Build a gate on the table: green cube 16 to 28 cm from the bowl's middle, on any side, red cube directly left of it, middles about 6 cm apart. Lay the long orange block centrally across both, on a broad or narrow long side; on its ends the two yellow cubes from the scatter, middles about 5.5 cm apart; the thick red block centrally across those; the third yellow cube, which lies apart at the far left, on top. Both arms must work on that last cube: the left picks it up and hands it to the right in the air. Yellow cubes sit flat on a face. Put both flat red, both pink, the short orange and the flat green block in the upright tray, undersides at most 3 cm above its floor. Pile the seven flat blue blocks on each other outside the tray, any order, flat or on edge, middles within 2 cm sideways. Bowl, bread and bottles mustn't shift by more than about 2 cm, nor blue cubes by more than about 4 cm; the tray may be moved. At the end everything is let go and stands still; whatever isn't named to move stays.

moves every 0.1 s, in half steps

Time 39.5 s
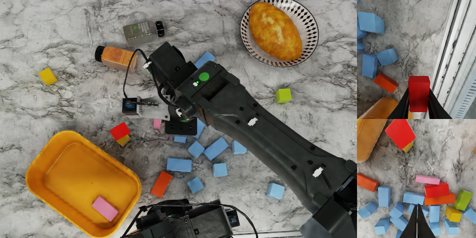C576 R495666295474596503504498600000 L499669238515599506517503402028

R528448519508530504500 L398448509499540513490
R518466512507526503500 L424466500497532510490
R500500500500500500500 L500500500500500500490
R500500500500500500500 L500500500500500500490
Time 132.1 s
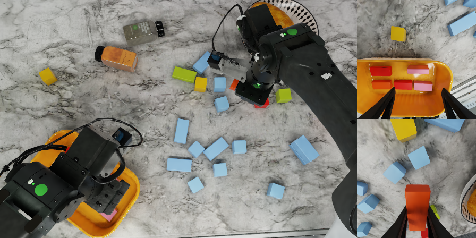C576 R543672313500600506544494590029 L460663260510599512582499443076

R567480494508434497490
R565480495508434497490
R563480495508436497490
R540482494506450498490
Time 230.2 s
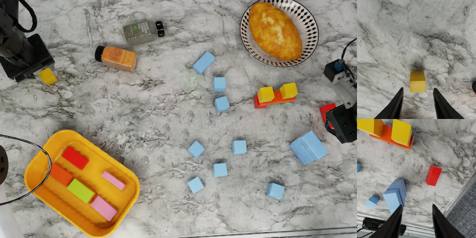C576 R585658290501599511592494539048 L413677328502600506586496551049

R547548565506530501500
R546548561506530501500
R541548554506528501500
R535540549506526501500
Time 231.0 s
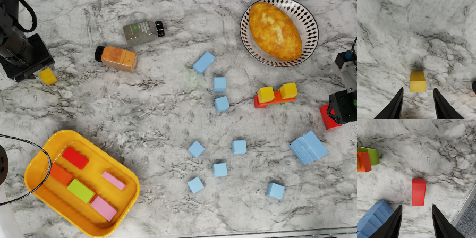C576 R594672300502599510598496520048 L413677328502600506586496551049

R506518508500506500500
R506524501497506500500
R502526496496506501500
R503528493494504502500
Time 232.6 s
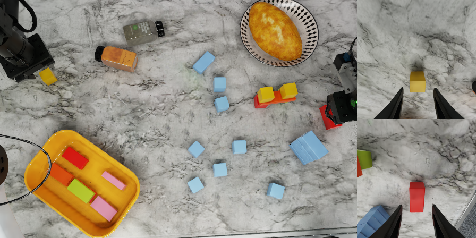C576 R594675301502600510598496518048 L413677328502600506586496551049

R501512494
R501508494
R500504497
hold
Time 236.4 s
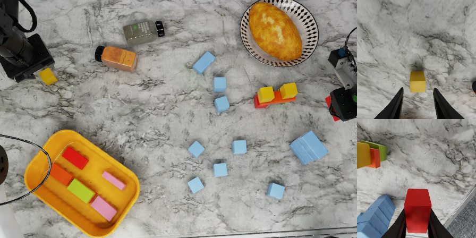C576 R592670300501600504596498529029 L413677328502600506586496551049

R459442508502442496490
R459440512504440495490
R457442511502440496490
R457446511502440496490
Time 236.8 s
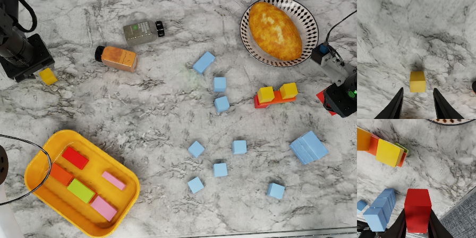C576 R585663302500600505584497554029 L413677328502600506586496551049

R457452511502440496490
R458464510501440494490
R458470510499440496490
R458476513499440496490
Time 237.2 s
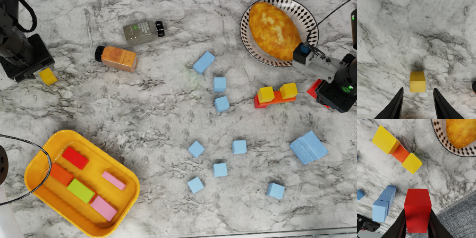C576 R578658305500600506563495578029 L413677328502600506586496551049

R459476515501440494490
R456480514501440494490
R458482513501440494490
R458486513502440496490
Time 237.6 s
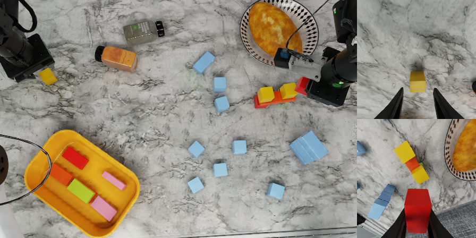C576 R572656308500600506542494591029 L413677328502600506586496551049

R458490513502440496490
R459492512502440496490
R461494514502440496490
R466494514502440496490
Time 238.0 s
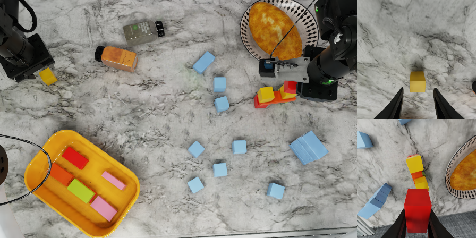C576 R566657310500600506512494599029 L413677328502600506586496551049

R471496518504440495490
R475502513502456496490
R481508508500470497490
R485510506502484499490
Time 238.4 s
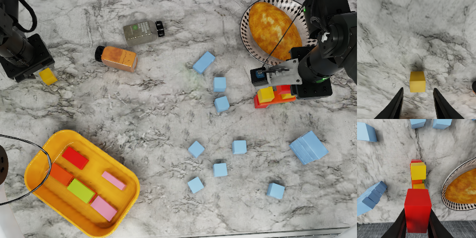C576 R563658311500600505493495600029 L413677328502600506586496551049

R487510507500490500490
R487512502499494498490
R487518499497494500490
R486518498497496500490
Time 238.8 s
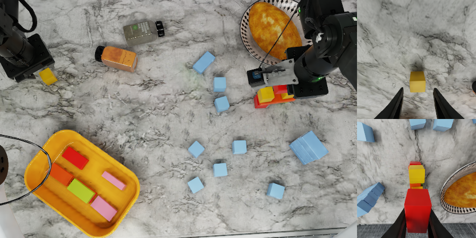C576 R561661312500600505490495599029 L413677328502600506586496551049

R490514497
R492508496
R493504497
R493502497
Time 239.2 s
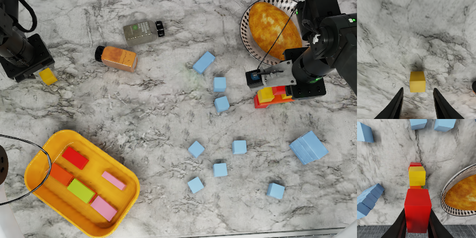C576 R561662312500600505490495599029 L413677328502600506586496551049

R493502497
R493502497
R493502497
R492502496
R494502495
R495502496
R498500497
R498500497
R498500497
R498500497
R498500497
R498500497
R498500497
R498500497
R498500497
R498500497
R498500497
R498500497
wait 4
R500508503497498500490
R497516507
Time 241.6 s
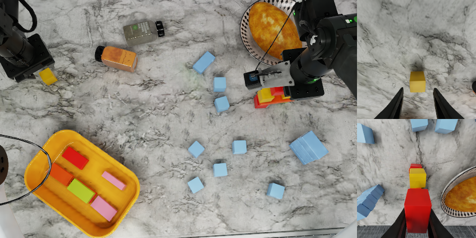C576 R560663312500600504489496599029 L413677328502600506586496551049

R496524505494498499490
R496526505494496499490
R498520504
R499516506497496500490
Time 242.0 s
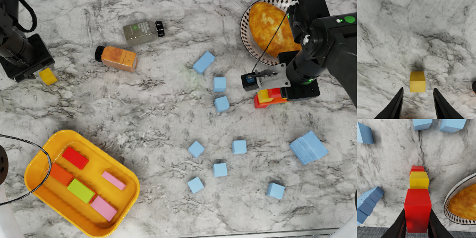C576 R560666312501600501488500599029 L413677328502600506586496552049

R499512506
R499510506
R499506506
R499502506
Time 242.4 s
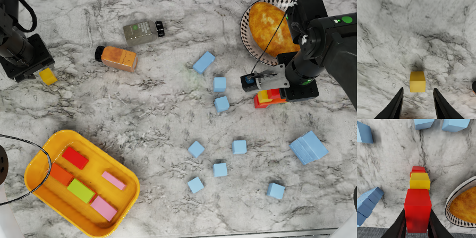C576 R560667312501600499488501599029 L413677328502600506586496552049

R499504506500498500520
R499504506500498500520
R499502506500498500518
R499502506
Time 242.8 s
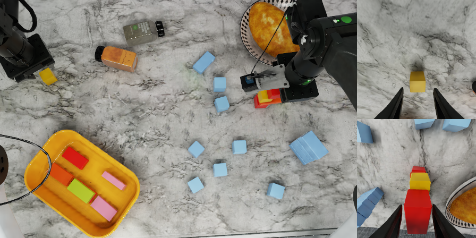C576 R560668312501600499488501599048 L413677328502600506586496552049

R499500506
R499500506
R499500506
R499498506
R501486502503498500500
R500474497
R503438488506498501500
R505402479507498500500
R482376506514500502529
R459364529517500503529
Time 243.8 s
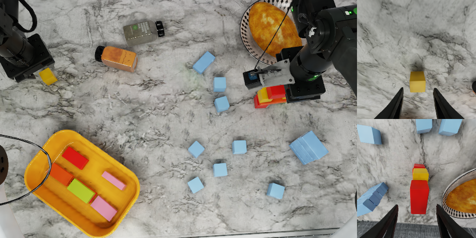C576 R558657312500600503487498599069 L413677328502600506586496552049

R446404541517516507515
R448460535508534511500
R451516528498548514500
R444530538498556518500
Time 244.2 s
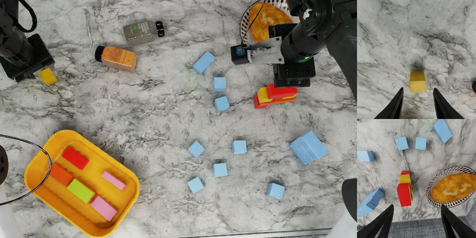C576 R551649318498600510496490599076 L413677328502600506586496552049

R429526549504556519500
R419518556508556521500
R435510549508544519500
R436514548508546519500
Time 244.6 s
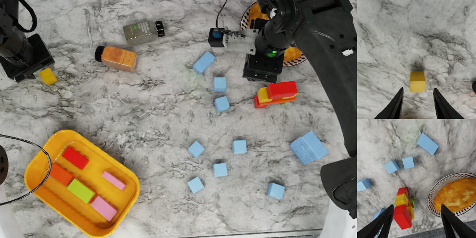C576 R540655324494599510522492597076 L413677328502600506586496552049

R435518549507548517500
R444512545506540515500
R436516548507542517500
R433518548506544518500
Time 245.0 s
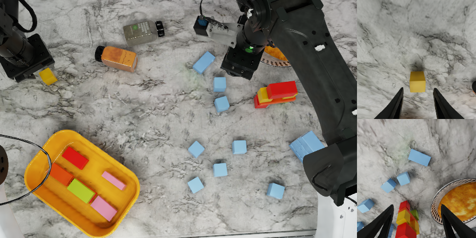C576 R531660329492599512540492591076 L413677328502600506586496552049

R444512542506540515500
R438516547507542517500
R437520545506548518500
R452510539507538517500
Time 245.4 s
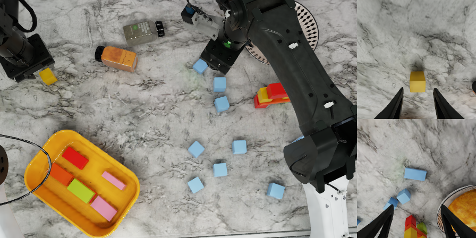C576 R522664334489598515557494582076 L413677328502600506586496552049

R460522534505532514500
R469526529503524510500
R469534532503522508500
R472530530503516508500
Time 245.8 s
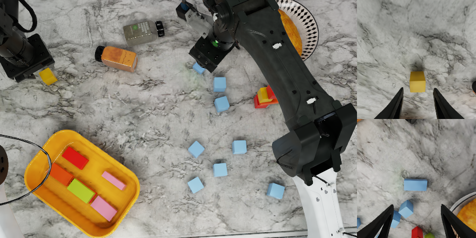C576 R518670337489598515566496575076 L413677328502600506586496552049

R480524520503510505500
R487512519503508505500
R490508520505506504500
R491514519504504502500
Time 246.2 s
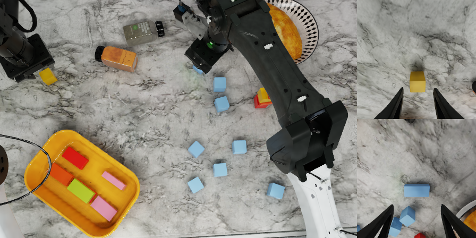C576 R517673337489598514568497573076 L413677328502600506586496552049

R492516513
R492514513502502503500
R492514513
R495516513
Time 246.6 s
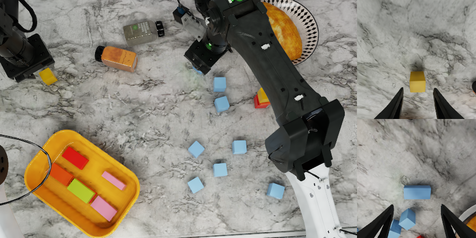C576 R517676337490599513568498573076 L413677328502600506586496552049

R494514512
R494506512
R493500515
R494500512
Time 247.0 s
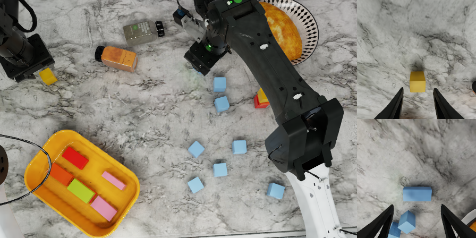C576 R517677337490599513568498573076 L413677328502600506586496552049

R494500512
R495500511
R494500512
R495500511
R495500511
R495500511
R495500511
R495500511
R495500511
R495500511
R495500511
R495500511
R495500511
R495500511
R496500508
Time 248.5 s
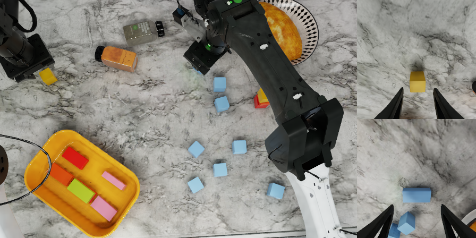C576 R516677338489598514568497573076 L413677328502600506586496552049

R497500507
hold
hold
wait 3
R501514502496500498500
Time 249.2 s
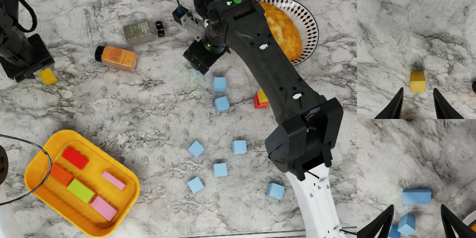C576 R516677339488598514568498573076 L413677328502600506586496552049

R502528499495500496500
R504544495491500494500
R508552487488500494500
R509550489488500494500
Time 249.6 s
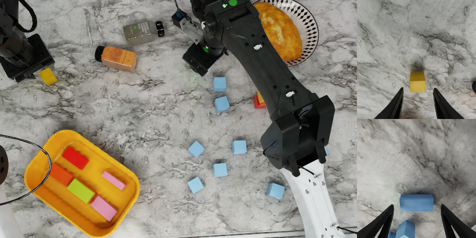C576 R516683339490599511568499573076 L413677328502600506586496552049

R509546489488500494500
R507536490491500494500
R506524491492500496500
R507522490495500496500
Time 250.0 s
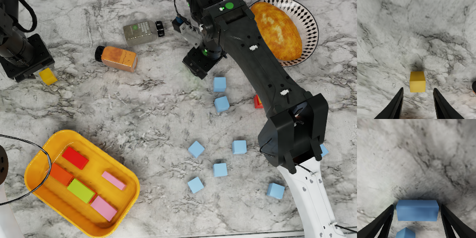C576 R516687338491599508568500573076 L413677328502600506586496552049

R507526490494500495500
R509528489492500496500
R509530489493500493500
R509528489493500493491
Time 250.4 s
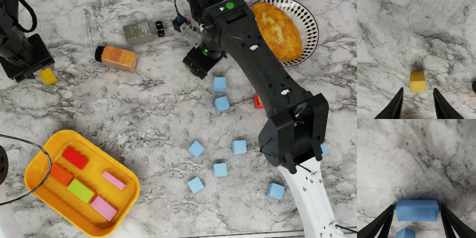C576 R516687338491599508569501573076 L413677328502600506586496552049

R509528489493500493491
R509528489493500493495
R509528489494500495500
R509528489494500495500
R509528489494500495500
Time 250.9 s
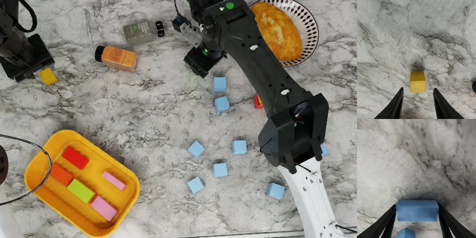C576 R516687338490599508569501573068 L413677328502600506586496552049

R509528489493500493460
R509528489493500493460
R509528489493500493460
R509528489494500495460
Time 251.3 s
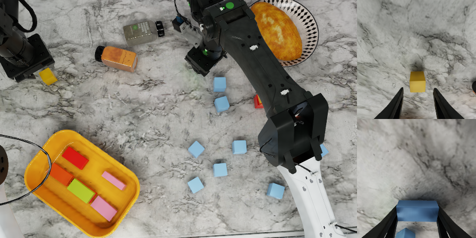C576 R516687338490599508569501573058 L413677328502600506586496552049

R509528489494500495460
R509514491497500495490
R507500493498500497490
R505488494500500497490
R506476495502500499490
R508438497508500501490
R510402500515500504490
R520388493516514506490
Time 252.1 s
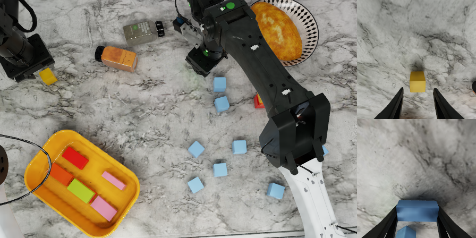C576 R517685337491599508569501572058 L413677328502600506586496552049

R525376490520530508490
R541378471517544507490
R552384460515552507490
R562392453512558506490
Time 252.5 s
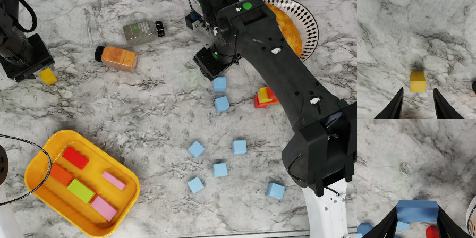C576 R522673329491599510581501559058 L413677328502600506586496552049

R567396452512560506490
R565400451512560506490
R564402449511560505490
R563408450512560503490
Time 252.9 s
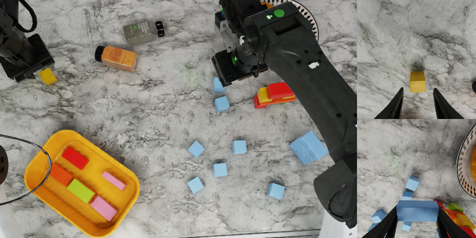C576 R531663320493599513594502534058 L413677328502600506586496552049

R565416446511560505490
R551436458510544503490
R552442460510544503490
R555444456510548503490
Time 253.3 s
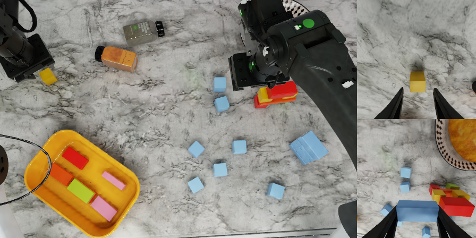C576 R537656313495599516599503511058 L413677328502600506586496552049

R565448446510554503490
R568442444512558503490
R570446443513560505490
R568454444513560505490
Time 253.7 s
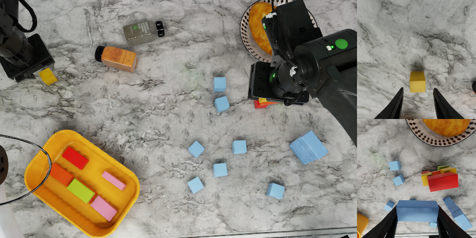C576 R546652304497598518599506484058 L413677328502600506586496552049

R570468443513560505490
R568474444515560504490
R568482444515560504490
R568486447516560506490
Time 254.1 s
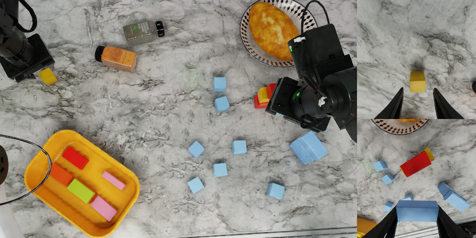C576 R555651294500598519590508457058 L413677328502600506586496552049

R568490447516560506490
R568494447515560504490
R565496446515558504490
R560498450514554502490
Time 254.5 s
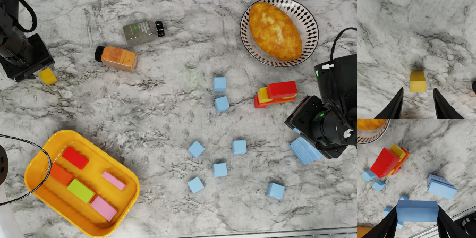C576 R564653284503598521573512433058 L413677328502600506586496552049

R548494463513542501490
R539498472509536499490
R535504477506532498490
R534510476503530498490
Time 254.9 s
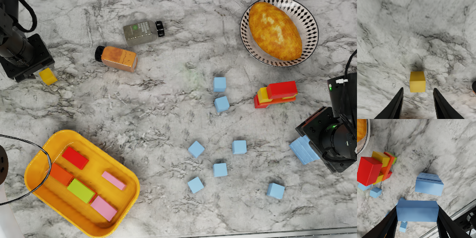C576 R568655280504598520560513421058 L413677328502600506586496552049

R527502483505522497490
R522500489505514497490
R518500494504508495490
R519506492501504494490
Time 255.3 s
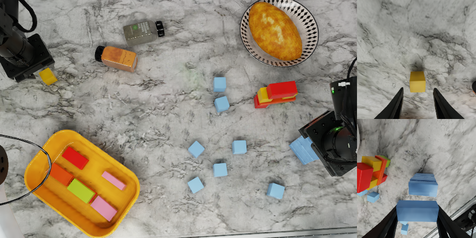C576 R570657278505598518554512417058 L413677328502600506586496552049

R516508491498502494490
R516512491495502494490
R516514491495502494490
R516510491498502494490
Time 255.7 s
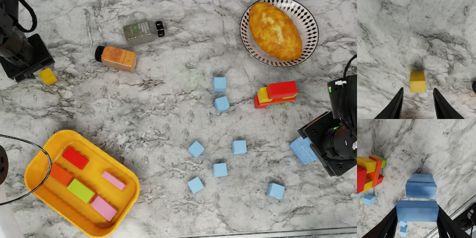C576 R570659278506599514554509416058 L413677328502600506586496552049

R514504492
R514498495
R512496496503500493490
R511498495
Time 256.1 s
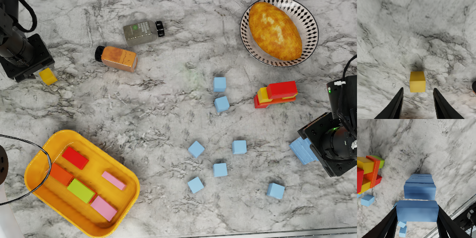C576 R571660277506599514553508416058 L413677328502600506586496552049

R511496495
R514496495504500495490
R514496495504500495490
R511496495504500495490
R511496495504500495490
R511496495504500495490
R511496495504500495490
R511496495503500493490
R513494493503500493490
R511494495
R511494495
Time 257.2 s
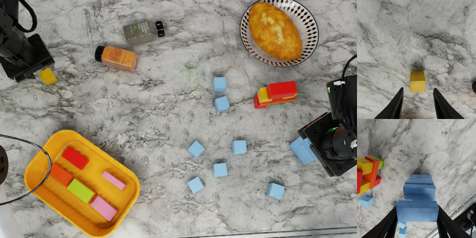C576 R571660278506599513553508416059 L413677328502600506586496552049

R509494496
R509494496
R509494496
R509494496
R509494496
R509494496
R506494498
